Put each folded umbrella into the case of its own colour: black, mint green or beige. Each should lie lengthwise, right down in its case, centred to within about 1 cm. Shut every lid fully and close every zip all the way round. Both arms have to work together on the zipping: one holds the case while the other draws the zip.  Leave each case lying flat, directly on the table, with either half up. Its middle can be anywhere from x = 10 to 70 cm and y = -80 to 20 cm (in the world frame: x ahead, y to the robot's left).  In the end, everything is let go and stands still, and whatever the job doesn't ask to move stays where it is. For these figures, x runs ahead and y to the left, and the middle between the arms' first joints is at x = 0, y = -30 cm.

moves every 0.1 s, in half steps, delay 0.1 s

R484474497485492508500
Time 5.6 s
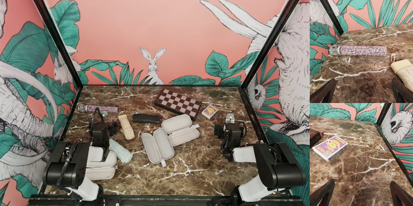C551 R600704379534543584594477473094 L426702383475538589596523518093

R470448495470482516500
R442434493453472528487
R420450485438464536487
R411510461414458539472
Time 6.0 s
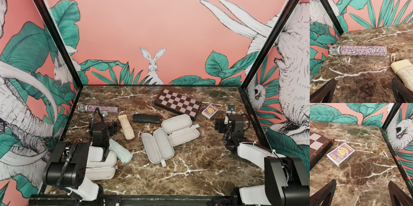C551 R595691384524550583597481484085 L426702383475538589596523518093

R406550440400454543479
R403564432398452543469
R402558429399452544479
R402552429409456542475
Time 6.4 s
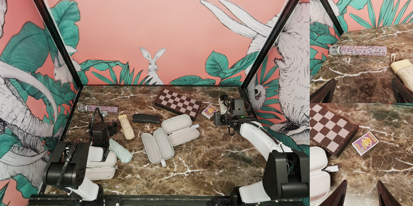C551 R582692385496580559600498509046 L426702383475538589596523518093

R401546431420458539485
R411560434441468530492
R419568441459478522500
R444548455475486513500
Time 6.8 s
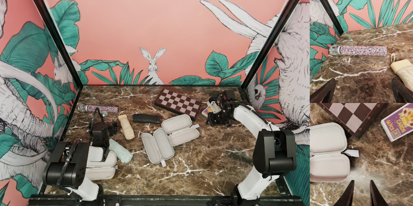C551 R570702381475593526595519523027 L426702383475538589596523518093

R467526471486492509500
R484508485492496506500
R489504488495498506500
R491504489493498505500
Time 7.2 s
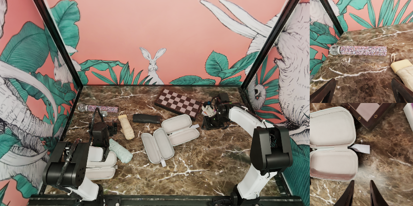C551 R566706378471594520594524526027 L426702383475538589596523518093

R492504488493500505500
R494506489495500503500
R495504490
R497504492
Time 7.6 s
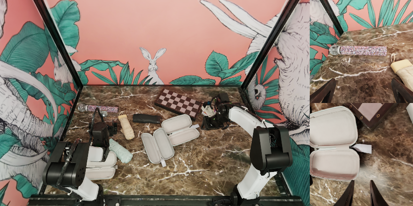C551 R565706377469593519593525526027 L426702383475538589596523518093

R498504493
R500504494
R498502496
hold
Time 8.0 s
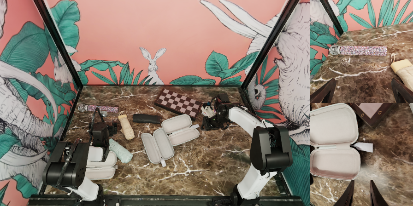C551 R565707376469593517593526525027 L426702383475538589596523518093

hold
hold
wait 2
L514474505496510502500
L530450511492520503500
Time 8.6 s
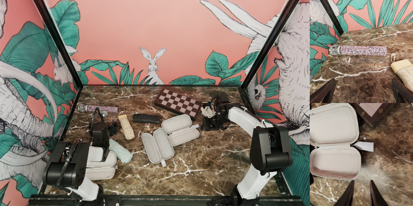C551 R564707376469594517593526525027 L426703383475538589596523518093

L554438521486540506500
L574440531482556508500
L579478525468572512494
L577508515458582517494
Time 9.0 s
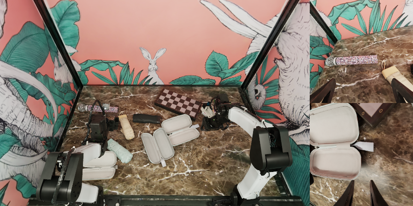C551 R564707376469594517593526525027 L433692388489540591597525500092

R493516505500498500500 L578518508456590517492
R485534508500496500500 L581522508456594517495
R481544510 L590528505454598515494
R482546511 L592530499454598515500
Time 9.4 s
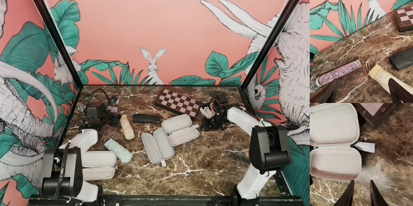C551 R563710376469594516593526526027 L444691393520556581586529458082

R487536515 L589526491454598513494
R488530519507500501500 L586526485454598513495
R490530518507500501500 L581526476454598510493
R490530518 L577526467452598511500
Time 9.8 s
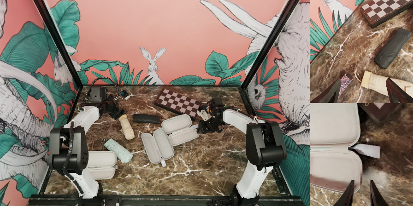C551 R561715376469594514593527527027 L453692399542570558561526425076

R492520515 L581530460452594508495
R496510513 L584530457452588508500
R499504510 L579546450456570504500
R500502508 L572558449460556502500
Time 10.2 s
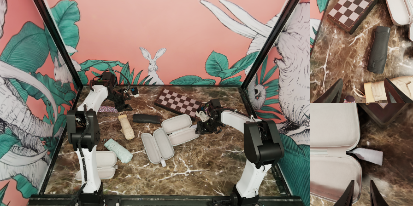C551 R560719378468594516592527527027 L466695405554582522516515403069

R500502506503500500474 L545546444466536499500
R500504506501500499474 L524522455476520497500
R500504503500500500490 L509502463483510495500
L506492473488506495500
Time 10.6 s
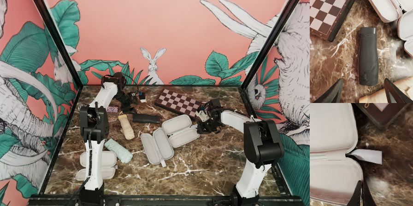C551 R560719378469594516593526527004 L473703401553585503498504400069

L506492478490504494500
L506492481491502495500
L506494484493502493500
L505498488494502495500
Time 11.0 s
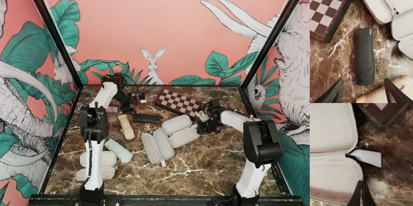C551 R560719378469594516593526527004 L473702399554584500497502400069

L502498494
hold
hold
L500506500
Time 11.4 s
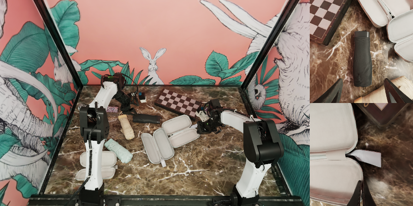C551 R560719378469594516593526527004 L474701398556583498496500400069

L499508501
L499506501
hold
hold
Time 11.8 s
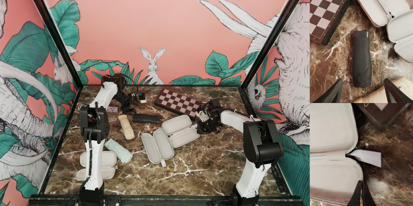C551 R560719378468594516593526527004 L474701398556583497496499400069

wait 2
R509492490499506499497 L516522501
R518488476496510499497 L531546501501498501500
R528484463493514499497 L544568502
R533480451491518498497 L555572504501496501500
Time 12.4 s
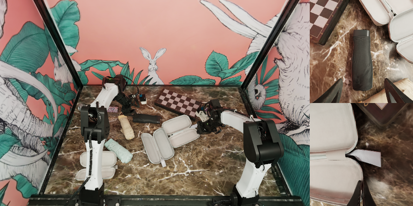C551 R560719377468594516593527526004 L475706397556583496496498400069

R538478451488524495497 L552560511506494502500
R539476457487530496497 L542558513504494501500
R539480460484536494497 L533556514503494503500
R542484459483540493497 L529556512503494503500
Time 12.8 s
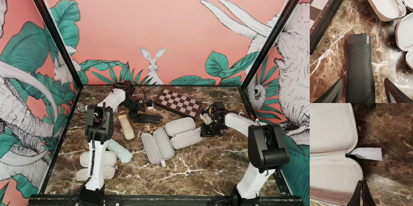C551 R564718371470594513595528515004 L483715397556583496495499400069

R542488459480542493497 L520540507502494504500
R542488459480544493497 L512526505502494504500
R543488461478544491497 L503512505502496504500
R542488459480544490497 L499510504502496504500
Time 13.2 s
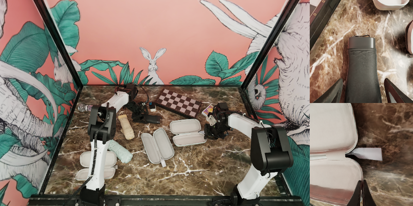C551 R569718367473596510596527495004 L487719398557582498496500400069

R535496464484534491497 L497510500
R528504471488524492497 L497510500
R521504476493514493497 L497508500
R520502480495510493497
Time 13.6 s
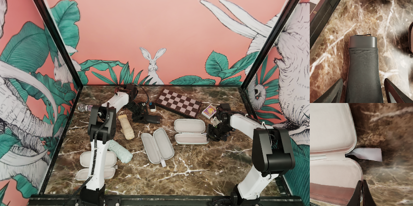C551 R572718364475597508595526480004 L487720398556583498497500400069

R519500482495508493497
R517498483495506493497
R517498483497506492521
R516498485497506492521
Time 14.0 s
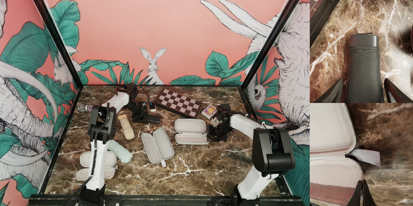C551 R573718364475597507594526479006 L486721398555583499498500400069

R515498486498504493516
R509494492
R505496497
hold
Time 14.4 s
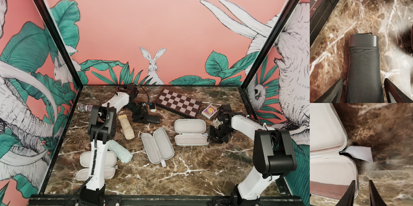C551 R575718362478597507595523476023 L486721398555584499498500400069

hold
hold
hold
hold
L500498497500500500462
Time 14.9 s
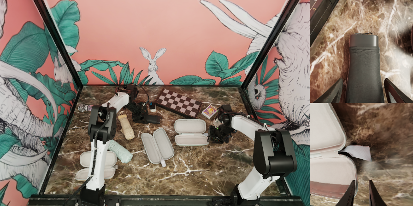C551 R575718362479598507595522476023 L486721398555584499498500400069

L500498497500500500462
L500498500500500500480
L500498500500500500484
L500498500500500500484
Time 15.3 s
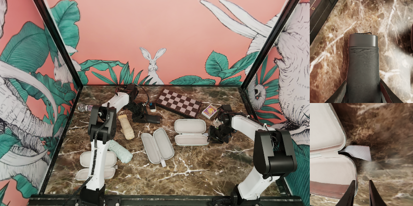C551 R575718362479598507595522476023 L486721398555584499498500400048

L500498500500500500484
L500466500
L501434499
R504478498 L501394499
R508456497 L503360503
R501424496500490497500 L507338483507488495490
R492396500502478494500 L509334451504476496490
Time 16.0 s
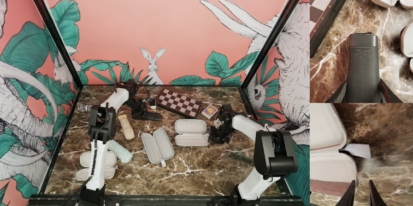C551 R575717361479598506594522475023 L486714398553584497497498400048

R461392495502458486507 L510364429501454496490
R435402482499442477507 L515398433504436496490
R406436467497430470521 L514440448507418495490
R400462465495424466518 L514460472511404494490
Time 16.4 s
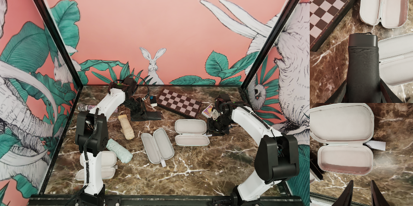C551 R567699363483598507598517496034 L487696383551586505517495402048

R410488468494432468522 L514462491517396493490
R424500480494440468513 L513454498521392492490
R461506489497462476507 L513448498525390490490
R487504496499480483500 L511448494525388490490
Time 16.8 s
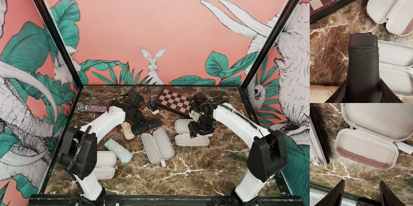C551 R550694359493600502596506528059 L488697371541589520553495415048

R506502502499492489500 L506450490525386490490
R507502507500496492500 L502454489523384489490
R503502508500496494500 L497458492523382489490
R500502508 L490462491522380490490
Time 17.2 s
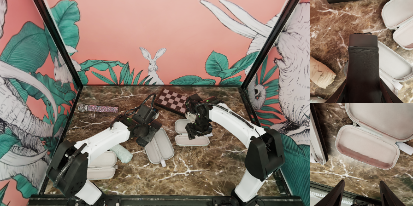C551 R548695358498600501594501535059 L492696360521589541588501452048

R500502506 L485472481521380492490
L483478474521382495490
L486500482521390495490
L482522490521400497490
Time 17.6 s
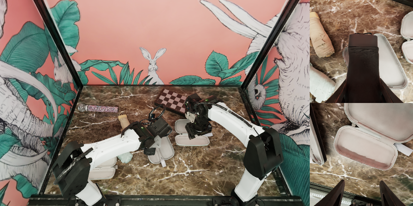C551 R548695359500600501593499537059 L493697352498588548600503499048

L476514506521426497490
L480492517521452497490
L487470526521472497490
L493466529520484499490
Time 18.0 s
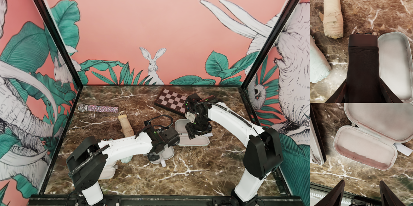C551 R548695359500600501593499537059 L491703348483587545596504529048

L497468527518490500490
L497470527517492502490
L497476524514494502490
L495484517511496502490
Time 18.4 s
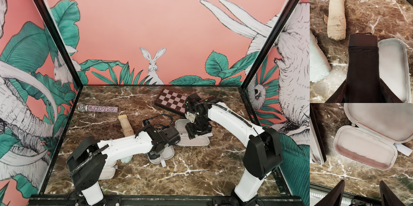C551 R548695359500600501593499537059 L490700350481585549594500535048

L495494509507498504490
L496498504
hold
hold
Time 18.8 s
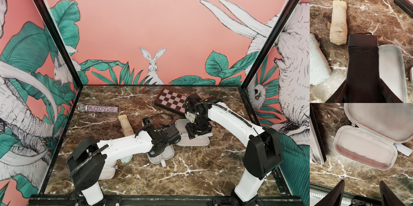C551 R548695359500600501593499537059 L490698351480583552593500537048

hold
L501504499
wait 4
L501524499
L501546499497502500490
L500564497
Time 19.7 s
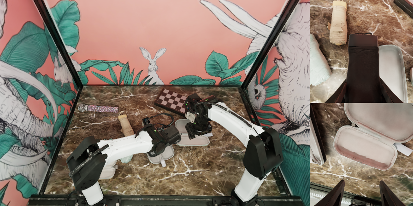C551 R548695359500600501593499537059 L490699352479583552593500537048

L498572496
L501566499
L503560500
L503550500500502494490
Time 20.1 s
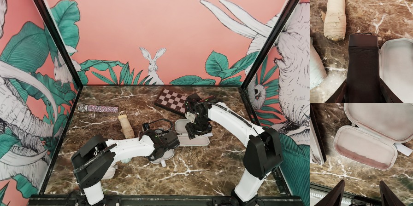C551 R548695359500600501593499537059 L489710351478583551593502537048

L503546500
L500544500
L499544499
L497534497
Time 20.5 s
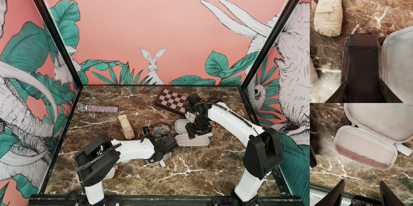C551 R548695359500600501593499537059 L489716350479583552593501536048

L499522499
L500512500
L499508499
L496510496497502500514
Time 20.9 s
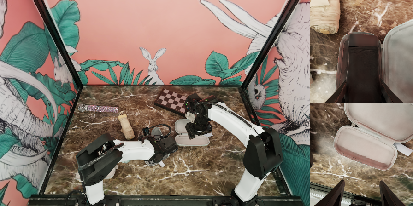C551 R548695359500600501593499537059 L489718351480583553593499536048

L494510498497502500509
L496508496496502502506
L496506496
L497506495
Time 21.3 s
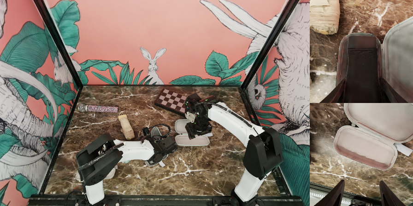C551 R548695359500600501593499537059 L489719351480582553593499536057

L497506495
L498504493
L500504494
L500504494
L498504496
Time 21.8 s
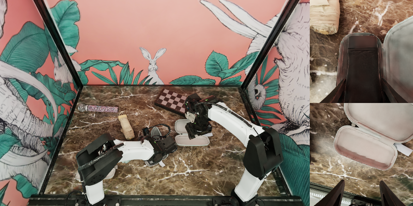C551 R548695359500600501593499537059 L489719351480583553593500536057

L500502497
hold
hold
hold
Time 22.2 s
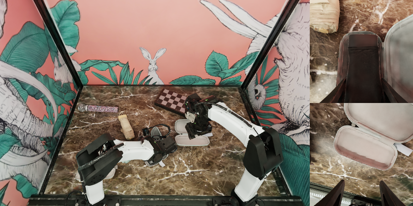C551 R548695359500600501593499537059 L488720350480583552594500535057

hold
L500476500
L500452500
L491418498
L484386499
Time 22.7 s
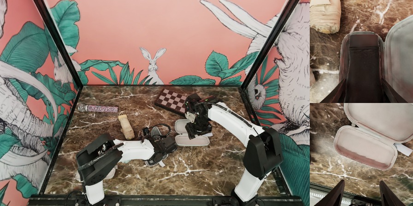C551 R548695359500600501593499537059 L488718350479584551594502535057

L459370495502500494500
L434372490500502494500
L398408479487514494494
L378440472475526489494
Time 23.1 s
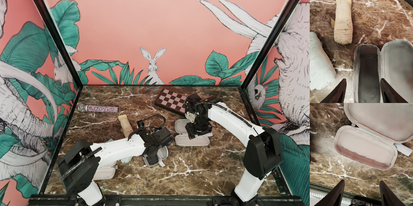C551 R548695359500600501593499537059 L482700350482584551593498536055

R466502502 L368476465468536488492
R434504502 L374494460467544486495
R388506502 L390500461466550484493
R365508498 L397502462468554482495
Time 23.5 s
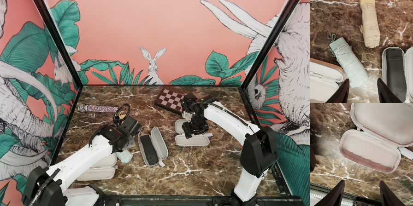C551 R542695360500600502592500538059 L456695346490592539595497531046

R357508498497508500500 L400500465470558479493
R358510497497510500500 L403500462472560478495
R379508494497512497500 L404496463473562476493
R399508490496512496500 L406488470477564474495
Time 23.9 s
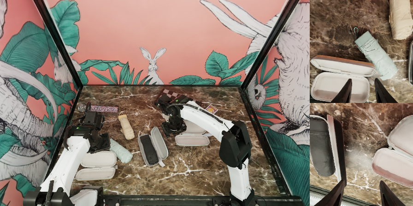C551 R516697362498600503592501540059 L433697340503598520597493522037

R447504487494510495500 L404486479480566474493
R485502487494510495500 L400486477481564473495
R509500484494508495500 L399500475484560475494
R511498488496506496500 L398510473486554477500
